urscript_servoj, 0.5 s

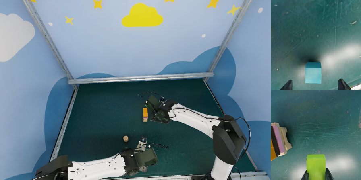R joints 42 107 82 -51 17 54, 336 -78 106, 36 -7 -93, -26 -97 -2, 24. L joints -73 81 45 -40 -15 -47, 122 57 67, 32 -15 -94, -40 -92 1, 61. Camera -45 65 832, 65 -1 -76, -5 -100 -3
servoj([0.7301, 1.8737, 1.4365, -0.8955, 0.2887, 0.9414]) # right
rq_move(190) # right
servoj([-1.2768, 1.4215, 0.7922, -0.6952, -0.2603, -0.8228]) # left
rq_move(88) # left

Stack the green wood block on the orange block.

servoj([0.7477, 2.1001, 1.8395, -1.0260, 0.2424, 0.7327]) # right
rq_move(255) # right
servoj([-1.2830, 1.4186, 0.7718, -0.6889, -0.2591, -0.8295]) # left
rq_move(89) # left
